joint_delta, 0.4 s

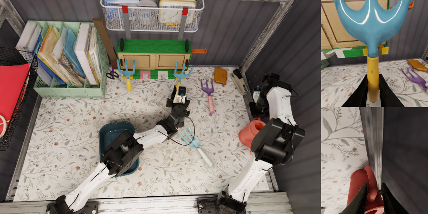R joints -25 124 108 -71 18 -20, 372 -535 102, -9 -30 -95, -8 -95 30, 29. L joints -51 153 113 43 -47 6, 511 -144 139, 100 -7 1, -7 -100 -6, 23. Camera 12 -1 908, 46 -7 -89, -4 -100 5

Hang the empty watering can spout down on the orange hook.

R499514503494496492501 L496500495488501500477
